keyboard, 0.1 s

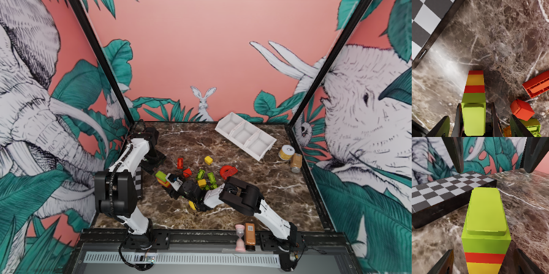R -191 843 373, -84 21 49, 50 -1 86, 63. L -238 764 412, 1 100 1, 53 -1 85, 62. Camera 894, 1 77 63, 100 -1 0

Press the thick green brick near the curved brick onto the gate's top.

R> r4 x1 L> a2 w1 x1
